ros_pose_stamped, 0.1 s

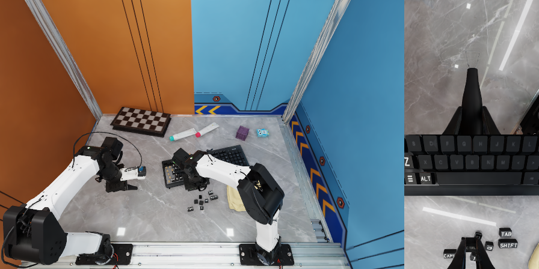R 256 -34 66, 14 1 -99, 25 -97 2, 14. L 225 256 127, 3 -10 -99, -97 -24 -1, 23. Camera -124 -59 885, 64 0 -77, 0 -100 0
right_pose: {position: {x: 0.2557, y: -0.0344, z: 0.0664}, orientation: {x: 0.989, y: 0.126, z: 0.071, w: 0.003}}
right_gripper: {position: 0.0138}
left_pose: {position: {x: 0.2251, y: 0.2556, z: 0.1266}, orientation: {x: 0.786, y: -0.616, z: 0.044, w: 0.031}}
left_gripper: {position: 0.0233}

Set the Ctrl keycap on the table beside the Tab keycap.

right_pose: {position: {x: 0.2499, y: -0.0596, z: 0.0551}, orientation: {x: 0.988, y: 0.131, z: 0.078, w: -0.004}}
right_gripper: {position: 0.0103}
left_pose: {position: {x: 0.2250, y: 0.2557, z: 0.1266}, orientation: {x: 0.786, y: -0.616, z: 0.043, w: 0.031}}
left_gripper: {position: 0.0000}
